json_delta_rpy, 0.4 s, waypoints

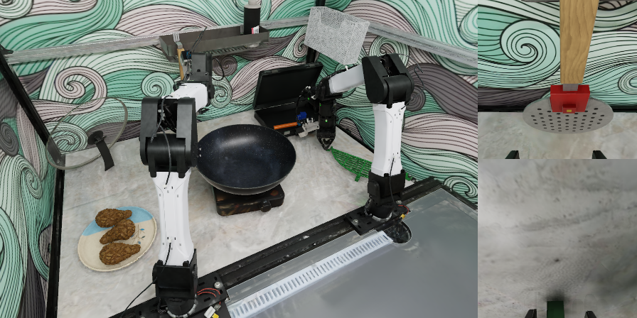R 336 -380 26, -9 -15 -99, 74 -67 3, 30. L 551 95 267, 93 4 -36, 3 -100 -2, 47. Camera -291 292 665, 70 -32 -64, -42 -91 -1

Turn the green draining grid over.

{"right": {"position": {"x": -7.5, "y": -1.4, "z": -10.4}, "rotation": {"roll": 0.3, "pitch": 1.8, "yaw": 0.5}, "grip": 0.33}, "left": {"position": {"x": -4.5, "y": -13.9, "z": 27.7}, "rotation": {"roll": -2.0, "pitch": -5.0, "yaw": -1.4}}}
